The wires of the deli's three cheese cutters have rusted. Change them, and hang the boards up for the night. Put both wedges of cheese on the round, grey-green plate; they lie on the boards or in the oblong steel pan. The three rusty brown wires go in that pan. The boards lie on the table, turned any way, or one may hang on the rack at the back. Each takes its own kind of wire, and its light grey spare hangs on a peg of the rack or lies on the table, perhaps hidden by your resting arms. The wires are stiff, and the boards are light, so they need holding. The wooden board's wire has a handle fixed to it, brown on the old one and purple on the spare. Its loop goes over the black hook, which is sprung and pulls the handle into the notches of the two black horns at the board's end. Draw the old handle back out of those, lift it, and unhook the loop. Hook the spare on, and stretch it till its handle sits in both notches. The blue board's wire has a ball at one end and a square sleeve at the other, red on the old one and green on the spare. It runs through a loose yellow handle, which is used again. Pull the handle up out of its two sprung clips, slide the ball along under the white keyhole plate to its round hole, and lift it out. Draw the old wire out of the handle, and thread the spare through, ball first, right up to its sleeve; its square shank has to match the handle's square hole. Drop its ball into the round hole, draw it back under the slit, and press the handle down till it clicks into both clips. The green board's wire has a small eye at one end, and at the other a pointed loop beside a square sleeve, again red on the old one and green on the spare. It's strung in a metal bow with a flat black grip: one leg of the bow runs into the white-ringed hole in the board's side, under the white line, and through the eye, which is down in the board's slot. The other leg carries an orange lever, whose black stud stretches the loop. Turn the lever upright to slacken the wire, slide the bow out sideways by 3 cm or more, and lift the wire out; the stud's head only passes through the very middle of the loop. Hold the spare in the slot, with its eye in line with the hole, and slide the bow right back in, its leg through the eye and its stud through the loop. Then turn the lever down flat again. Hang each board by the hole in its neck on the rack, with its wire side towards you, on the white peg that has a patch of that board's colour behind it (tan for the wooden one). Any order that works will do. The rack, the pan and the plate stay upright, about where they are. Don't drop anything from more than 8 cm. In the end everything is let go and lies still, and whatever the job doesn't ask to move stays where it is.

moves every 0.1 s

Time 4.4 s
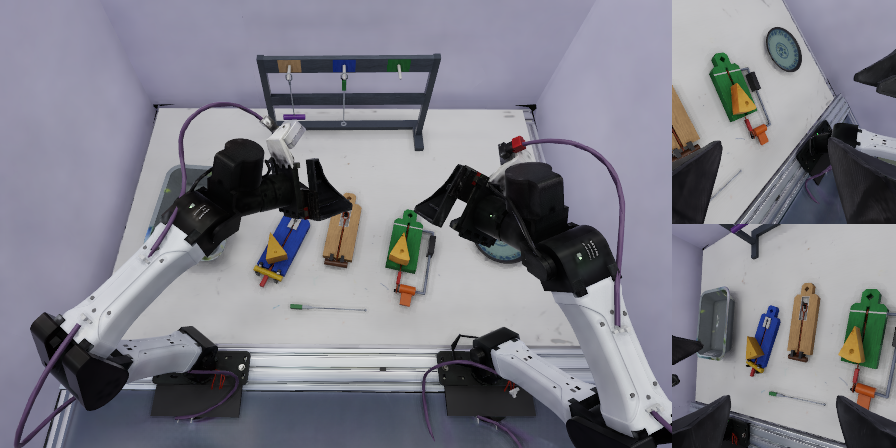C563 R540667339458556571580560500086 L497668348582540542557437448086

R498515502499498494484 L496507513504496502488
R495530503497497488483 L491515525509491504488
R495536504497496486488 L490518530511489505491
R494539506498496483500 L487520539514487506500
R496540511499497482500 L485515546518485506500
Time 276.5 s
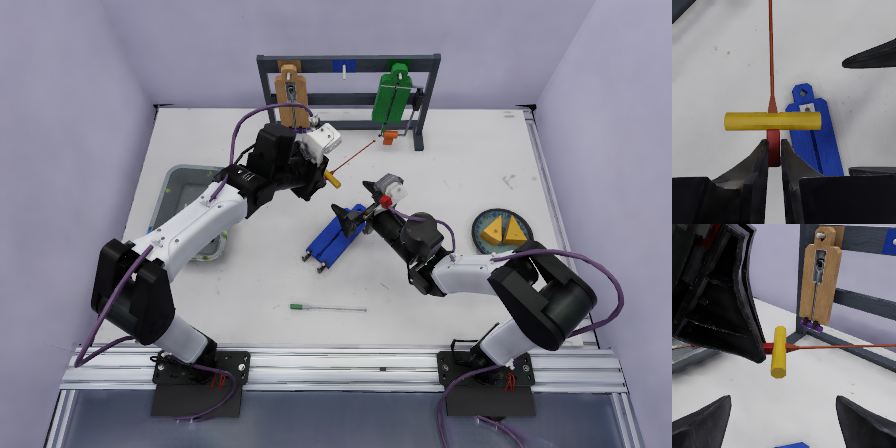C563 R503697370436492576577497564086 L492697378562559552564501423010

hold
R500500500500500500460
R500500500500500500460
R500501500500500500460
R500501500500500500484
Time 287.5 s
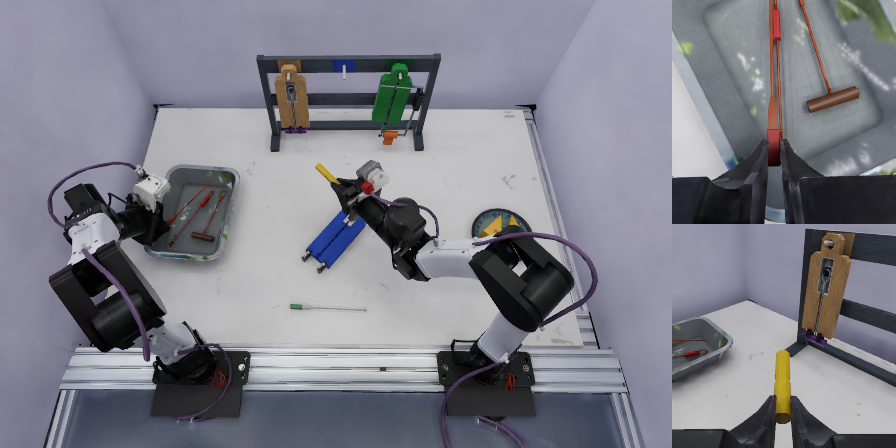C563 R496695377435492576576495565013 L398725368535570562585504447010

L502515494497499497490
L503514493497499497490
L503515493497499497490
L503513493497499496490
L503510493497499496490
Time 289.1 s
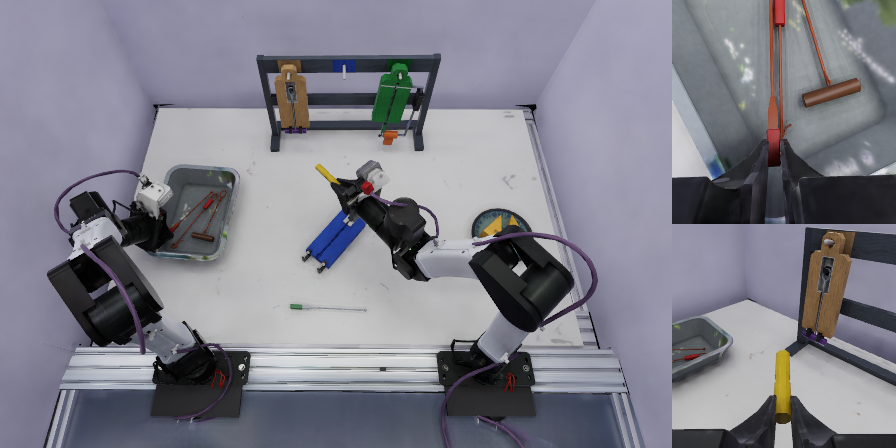C563 R496696377435492576576495565013 L398731366536571560585501448010

L500499501
L500498502
L500499502
L500499502
hold
L500499502
L500499501
hold
L500499501501500500518
L500499501501500500518
L500499501501500500517
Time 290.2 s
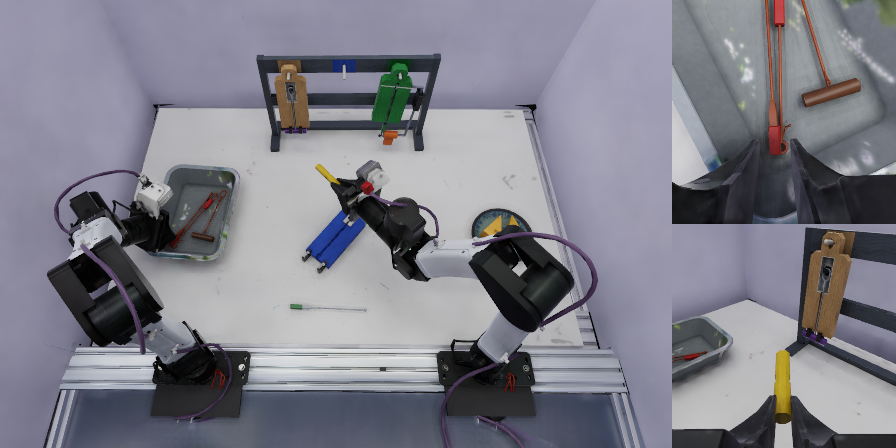C563 R496696377435492576576495565013 L398731366536571560585501448026

hold
hold
hold
hold
L501477500
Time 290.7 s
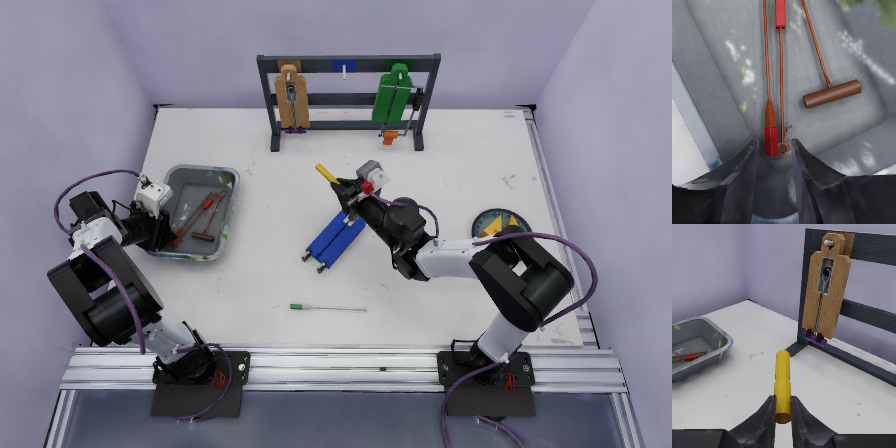C563 R496695378435492576576495565013 L398731367536571561585501447027

L502456498
L514452491501506498500
L526454485503512497500
L533473478501514495500
L540491471499517493500
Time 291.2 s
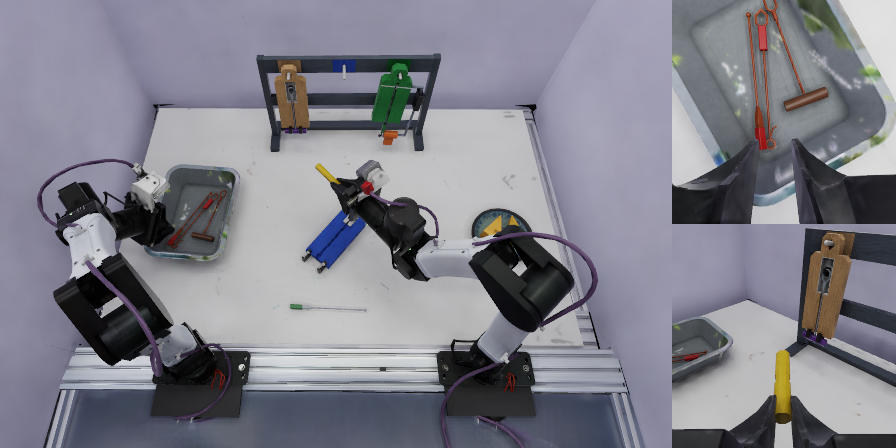C563 R496695378435492576576495565013 L403718364542568560581501442027

L543498471501520493500
L542501472502520493500
L546502470503521493500
L547502471504522493500
L544501472504521494500
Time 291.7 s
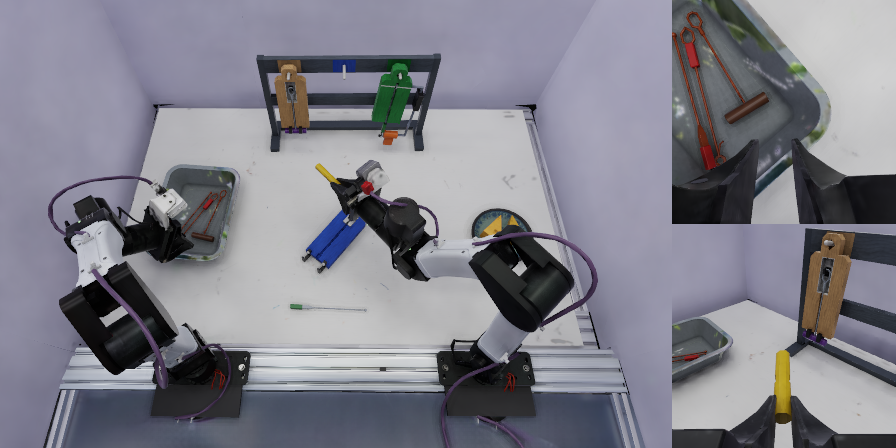C563 R496695378435492576576495565013 L414719355557563552569496428027

L545500471504521493500
L546500471504522493500
L543500472504520493500
L544500471504521493500
L544500470504521492500
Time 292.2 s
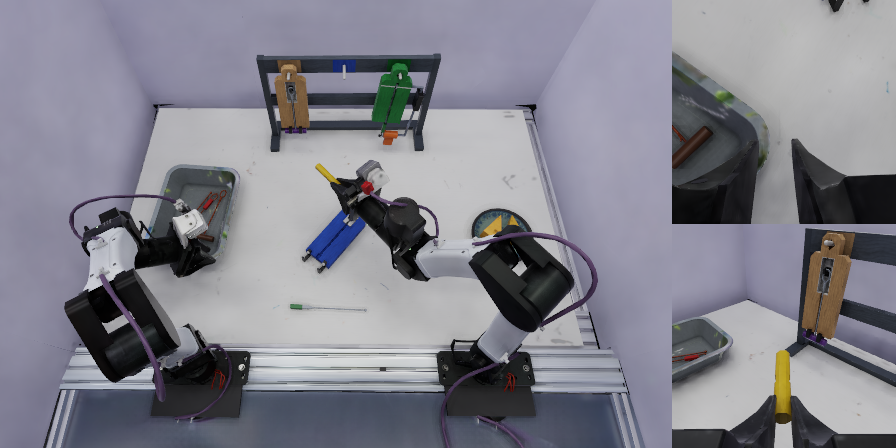C563 R496695378435492576576495565013 L430721346573556538548496412027

L542499471503519492500
L543499469503519492500
L543499469504520492500
L541499471504518492500
L541499471503519492500
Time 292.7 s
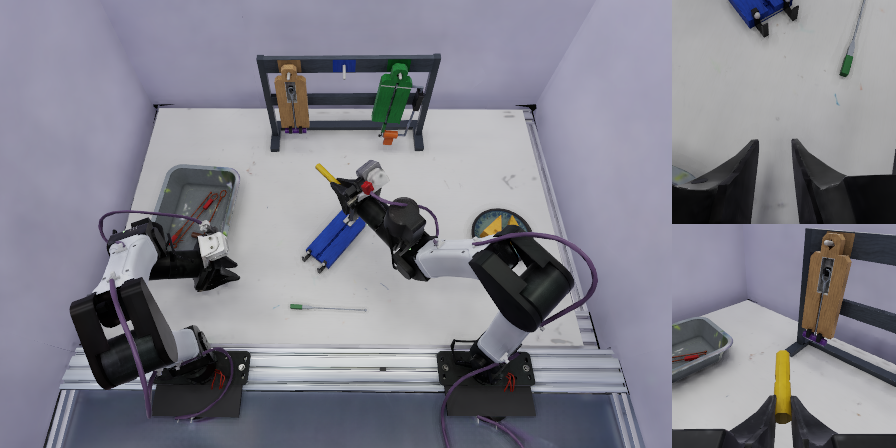C563 R496695378435492576576495565013 L444723336584549521526497403027

L541499471503518492500
L538498473503517492500
L538499473503517492500
L535500477504516492500
L533500479503515493500
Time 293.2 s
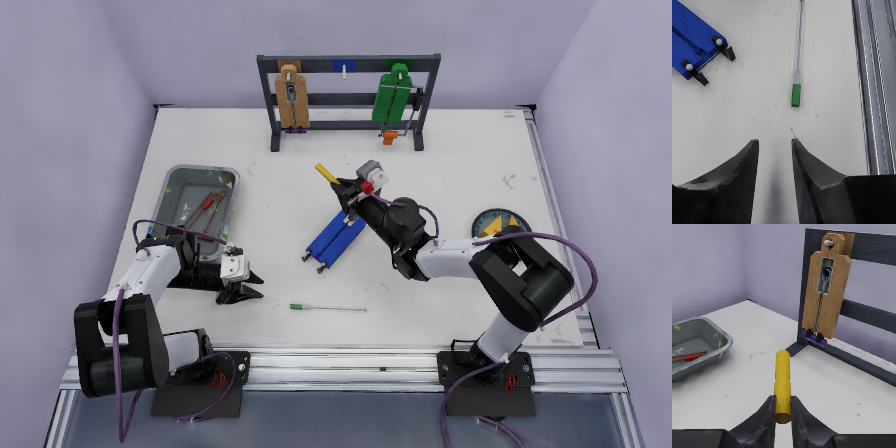C563 R496695378435492576576495565013 L457724326590543503504500400027

L524499485501510494500
L519502492500505495500
L515506495499502496500
L514509495498501497500
L512507497
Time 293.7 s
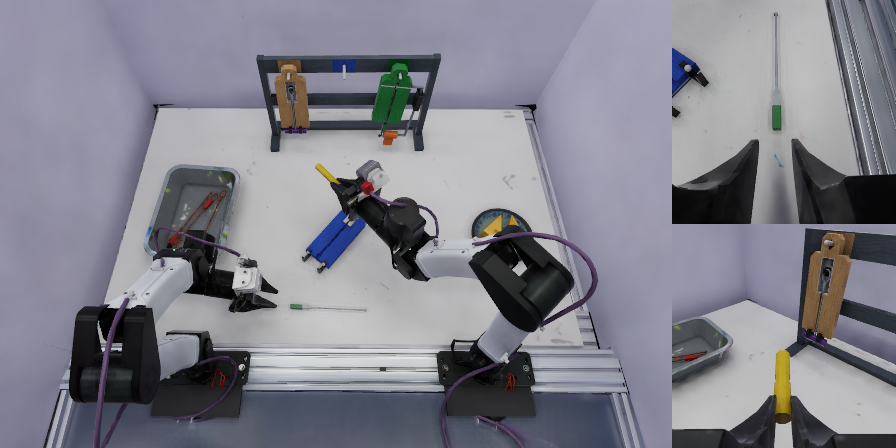C563 R496695378435492576576495565013 L465727321592539494493501400027

L510505500
L509504500
L509504500499500498500
L509505499
L508504499
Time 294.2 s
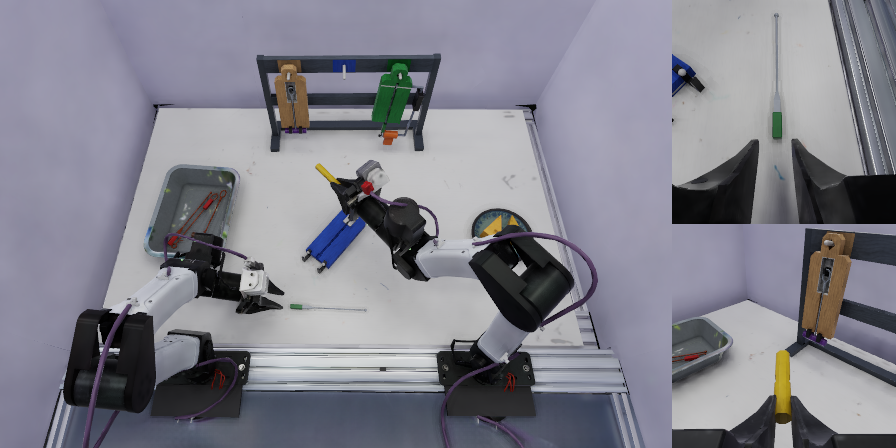C563 R496695378435492576576495565013 L468730321592538495493502400027

L506502499
L503500500
L502499499
L501499498
L501499497
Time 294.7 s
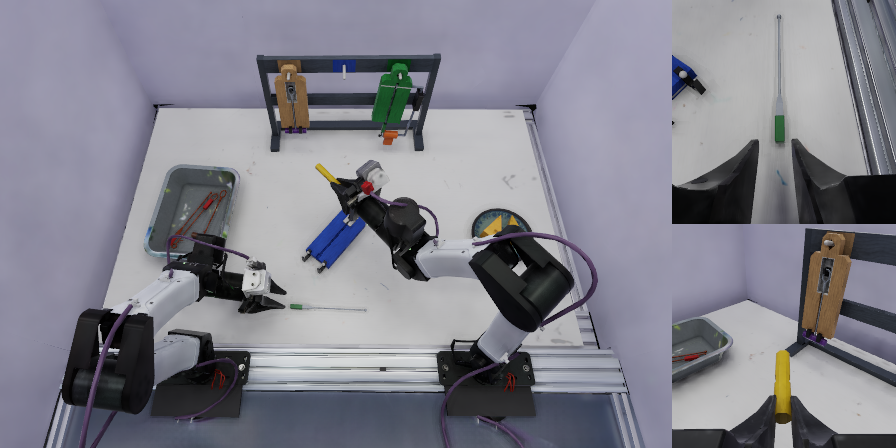C563 R496695378435492576576495565013 L469730321593537495494502400027

L501499497
L501500497
L501500497
L500500498
hold
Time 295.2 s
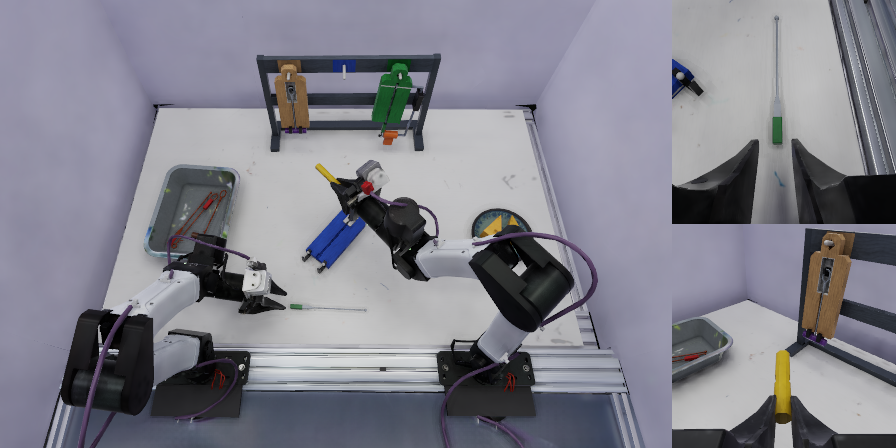C563 R496695378435492576576495565013 L469730321593537495494501400027

hold
hold
hold
hold
hold
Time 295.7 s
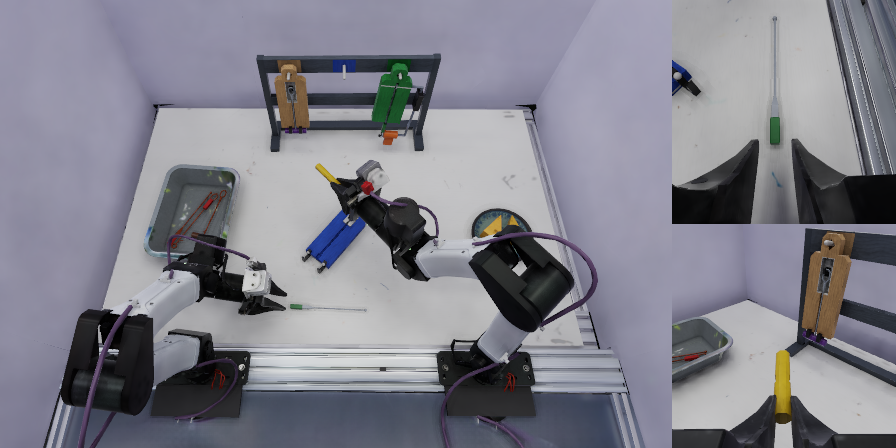C563 R496695378435492576576495565013 L469730320593537494494500400027

hold
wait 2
L506507502
L510513502
L511515503
L511515506
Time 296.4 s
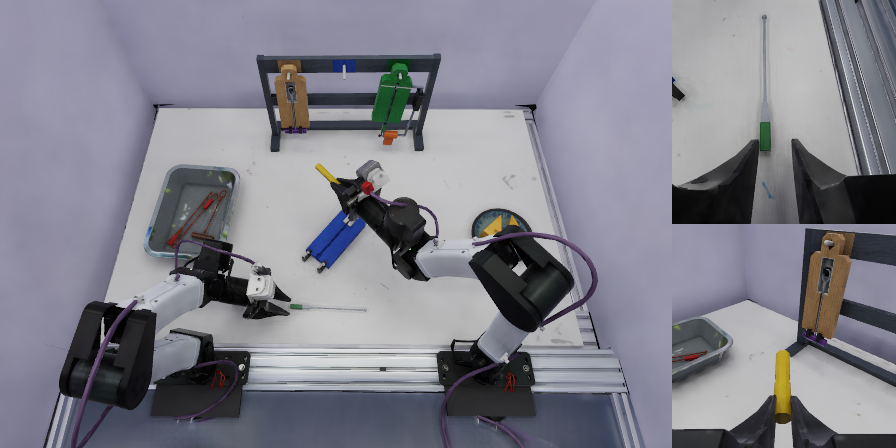C563 R496695378435492576576495565013 L471733318593536491491499400027

L509512511503497501500
L508512511503497502500
L505510511503497502500
L504509512504496503500
L503510511504496503500
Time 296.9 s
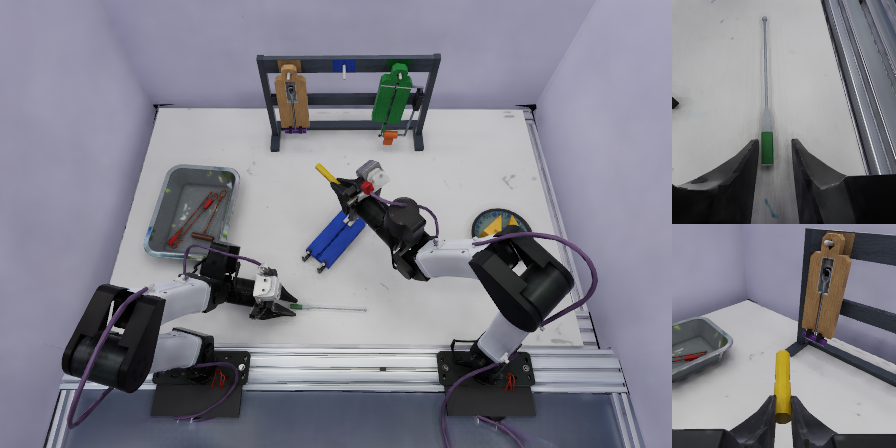C563 R496695378435492576576495565013 L475736318593534490490499401027

L504511509503496503500
L504512509502496503500
L503510510503496503500
L501507511504496503500
L500504511504496503500
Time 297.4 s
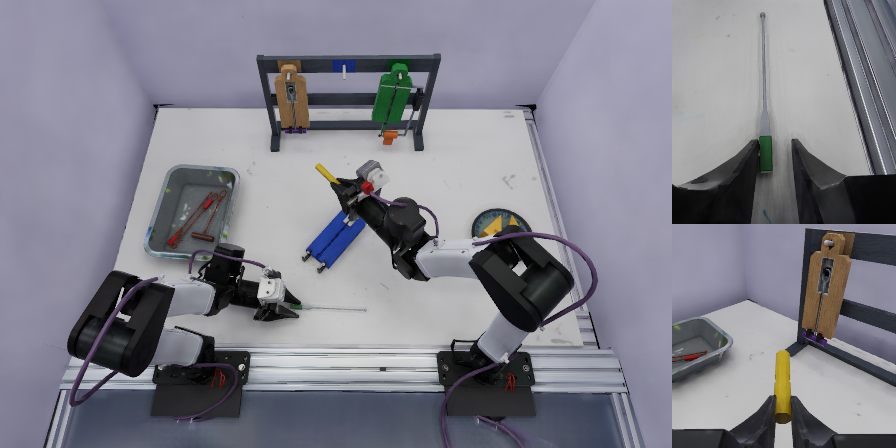C563 R496695378435492576576495565013 L476739318593534490490498401027

L499504510503496503500
L499505508502496504500
L498505508502496504500
L498504506502497503500
L498503504501497502500
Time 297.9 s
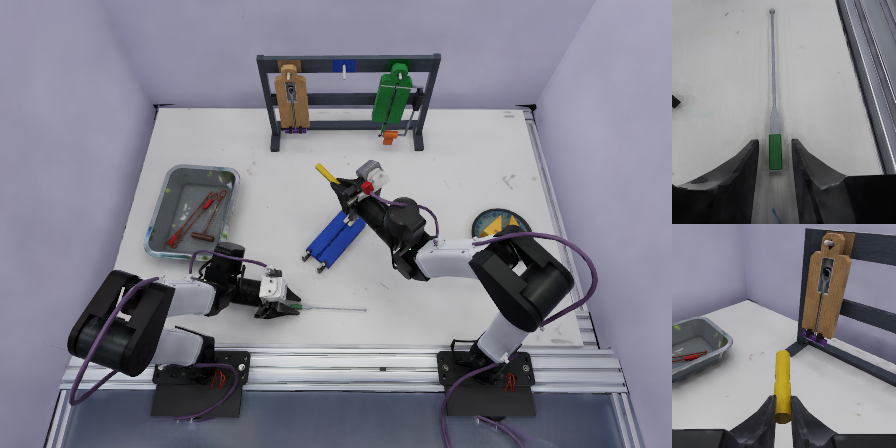C563 R496695378435492576576495565013 L476739320593536493492501400027

L499502502
L499502501
L499502501
L499502500
L499502499
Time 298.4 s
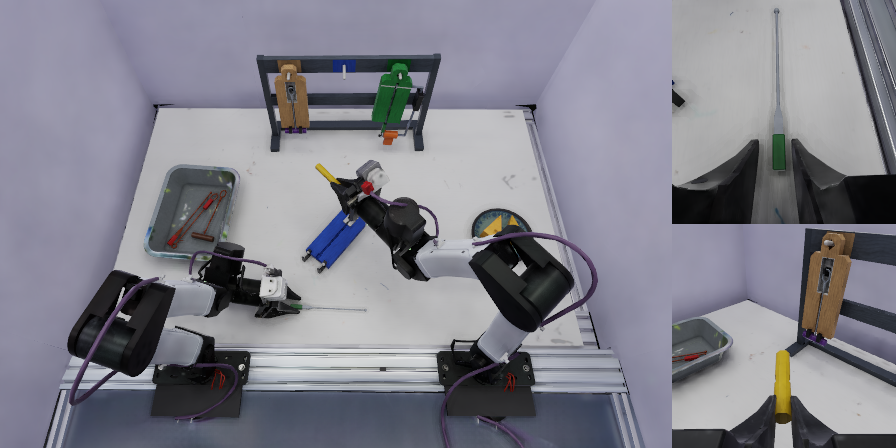C563 R496695378435492576576495565013 L476739321593536494493501400027

L499502499
L499502499
L499502499
L499502499
L499502499
L499502499
L499502499500500501472
L499501499500500501472
L499501499500500501482
L499501499499500501491
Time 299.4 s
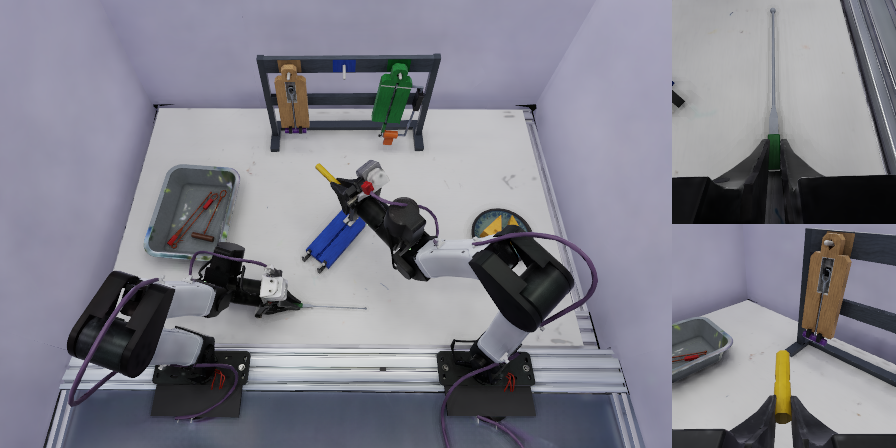C563 R496695378435492576576495565013 L476739321593536494493502400009

L499501499499500501491
L499501499499500500491
L498481500
L497461501499498500491
L491447508500491499490
L487440517501484497490
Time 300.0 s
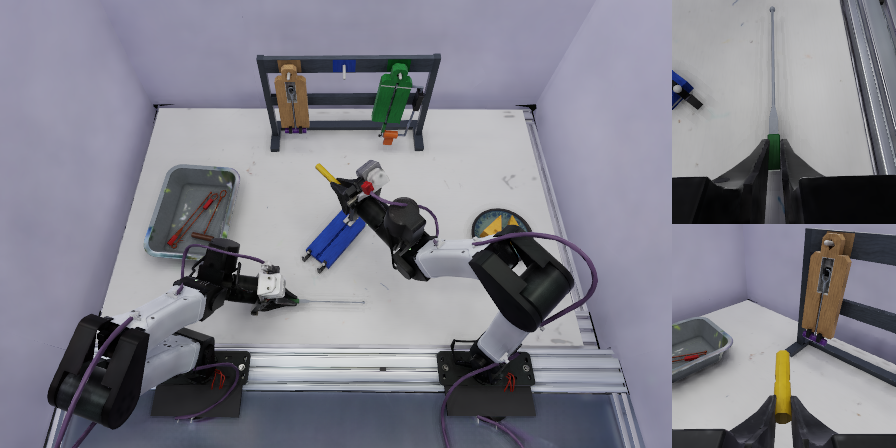C563 R496695378435492576576495565013 L475733321592539498496504400010

L482448519497478496490
L480456518494476495490
L480457520494475494490
L480454523496475494490
L481451525499475493490
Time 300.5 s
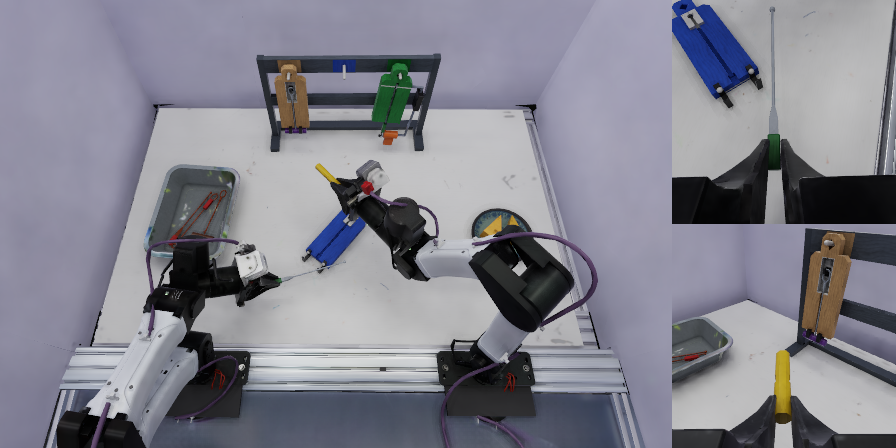C563 R496695378435492576576495565013 L465718330587539530531503405010

L481449526500475493490
L480449526501475493490
L479448527502474494490
L484447531503475494490
L488448534504476494490
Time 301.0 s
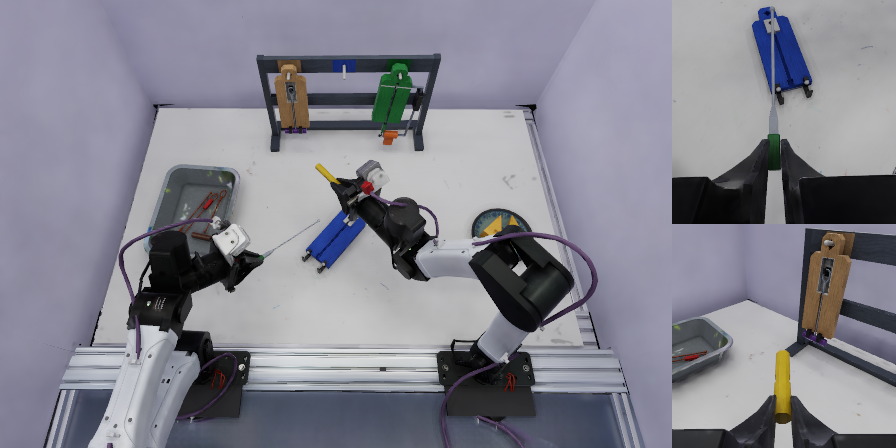C563 R496695378435492576576495565013 L457705338573538556561501421010

L497458531505483495490
L505465527506490495490
L509469524509495495490
L510467522511498495490
L511464522513499494490
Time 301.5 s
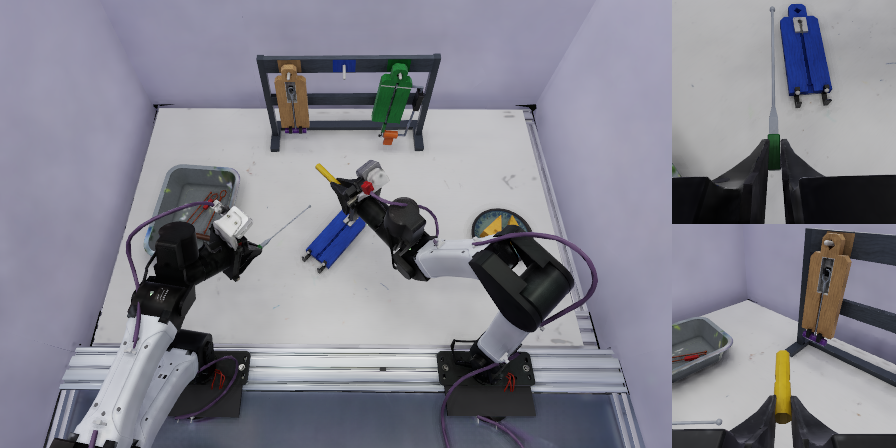C563 R496695378435492576576495565013 L457705343564544563571496430010

L512463521513501494490
L513462521514502494490
L512461519514502494490
L511460517514502494490
L510460515514503494490
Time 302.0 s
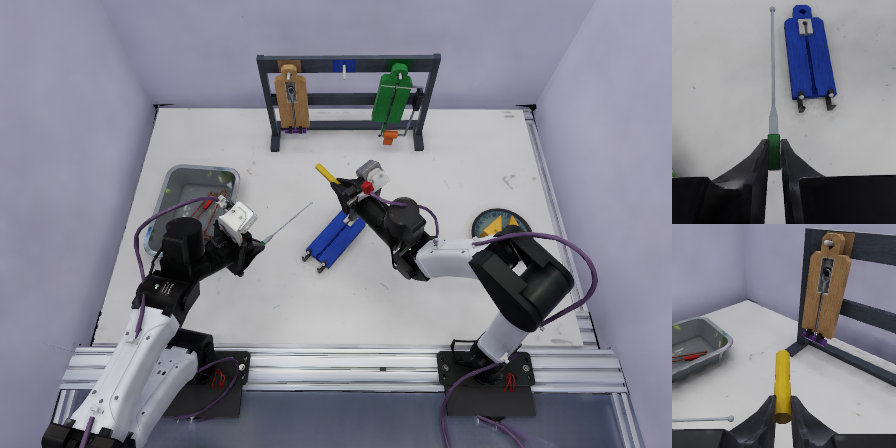C563 R496695378435492576576495565013 L458706346563545563572496431010

L510460514514503494490
L510462513514503494490
L509463512514503494490
L509465511513503494490
L507473509510503495490
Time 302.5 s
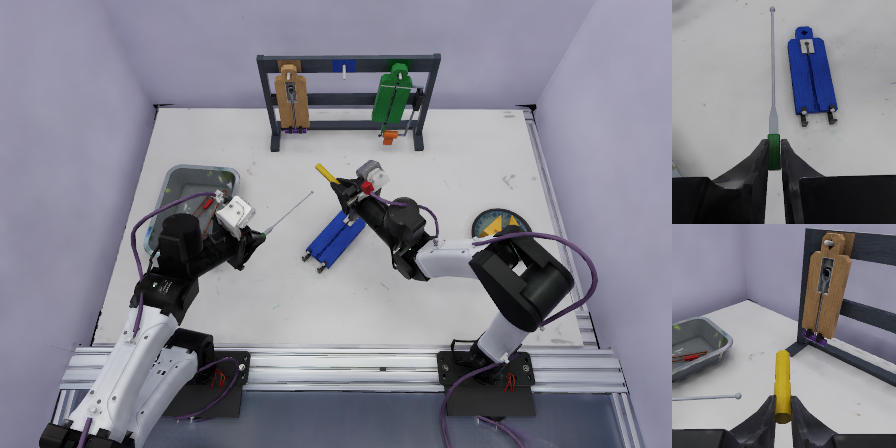C563 R496695378435492576576495565013 L459700348564539566572499431010

L506482505507503496490
L504490502504502497490
L502496501
hold
L500502500
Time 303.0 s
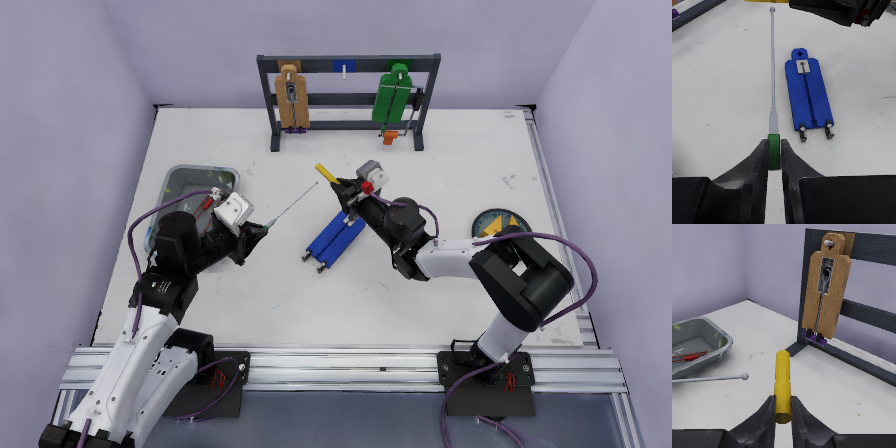C563 R496695378435492576576495565013 L461695349568532566570500428010

L499503499
L499504499
L499504499
L499504499
L499504499
L499504499
L499504499
R498499497 L499504499
R495498496500498500490 L498504500
R494497494 L499503499
R492496493 L499504499
R490495492500497500490 L499503499
R490494492500497500490 L499504500
R493493494 L499503500
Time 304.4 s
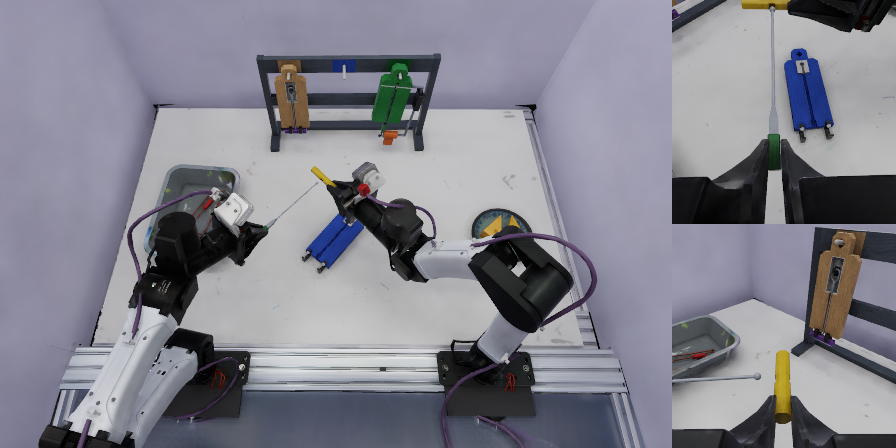C563 R494695376434492574575495566013 L461695349568532566570500428009

R495493496 L499503500
R497494497 L499502500
R497493497
R497493497
R498493497
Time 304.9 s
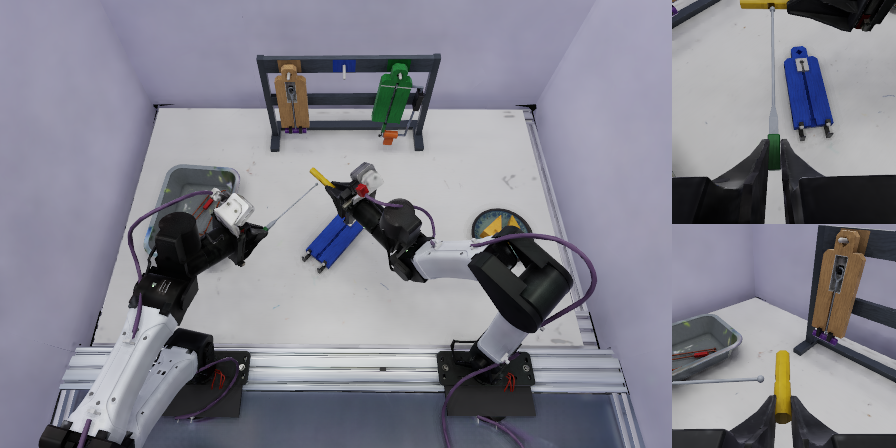C563 R493696376433493574574495567013 L461696349568533566570500429009

R498493497
R499493498
R500493499
R500494500
R501497500
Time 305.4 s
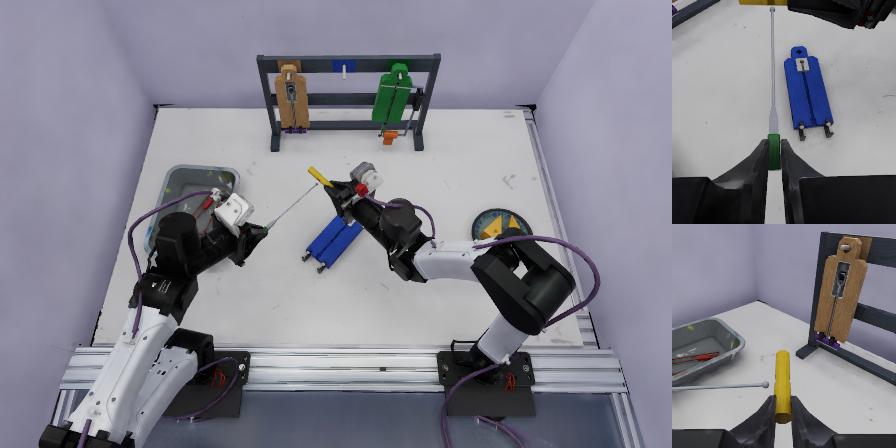C563 R492694375432492573574495567013 L461696349568533566570500429009

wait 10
R500503500
R500504499
R500504499
R500504499
R500504499
R500504499
R500504499
R500504499
R500504499
R501504499
R501505500
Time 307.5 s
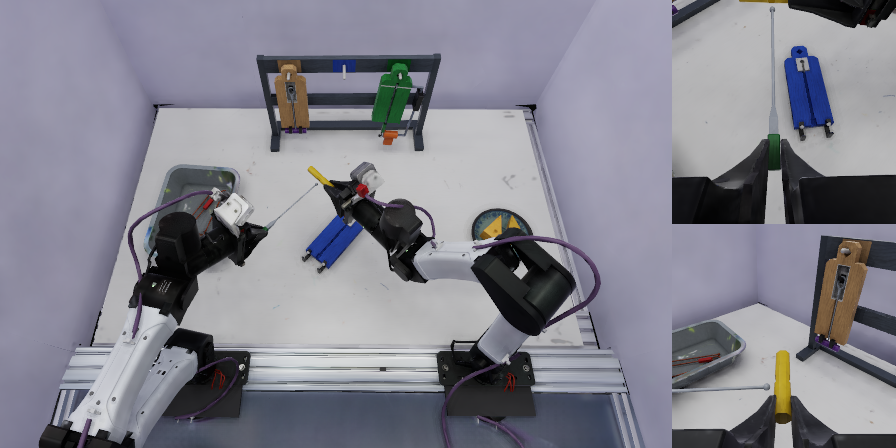C563 R492693375432491573574495567013 L461696349567533566570500429009

R501505500
R500504501
R500503501
R500504501
R500503501
R500502501
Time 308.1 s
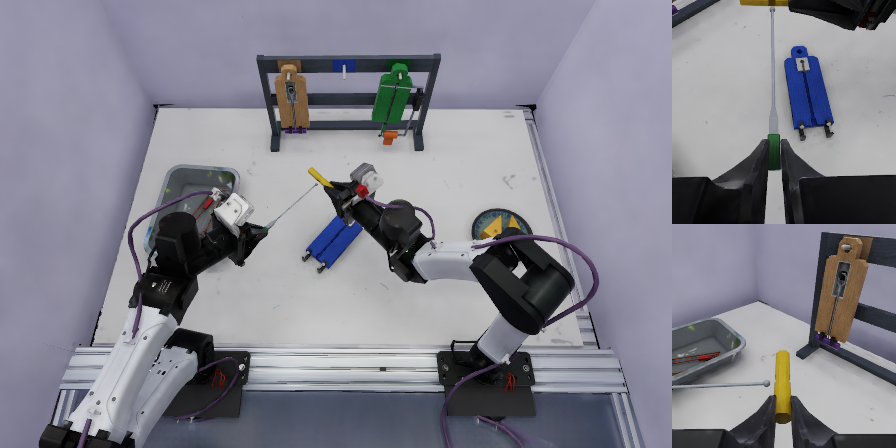C563 R492694375432492573574495567013 L461696349567533566570500429009

hold
hold
hold
R500501500
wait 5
R497501497500499500490
R495500495
R493500493500497500490
R492499492500497500490
R494499494
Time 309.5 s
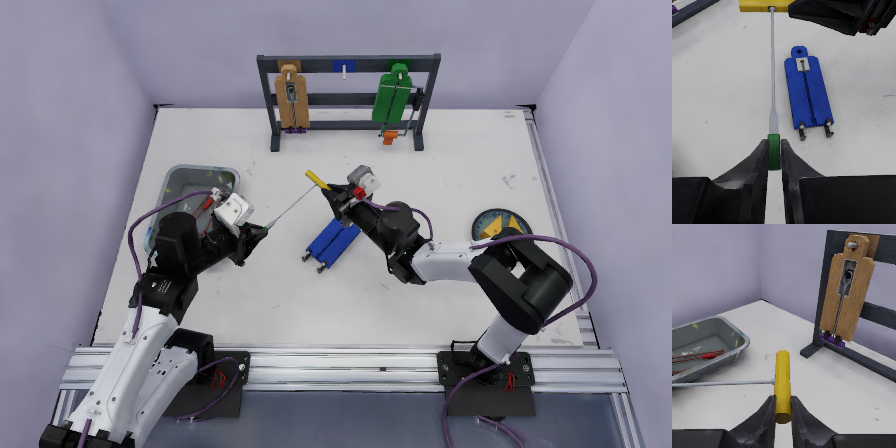C563 R491695373431492572573495568013 L461696349567533566570500429009

R493500494
R493499493500497500490
R493500494
R496499496
R497499497
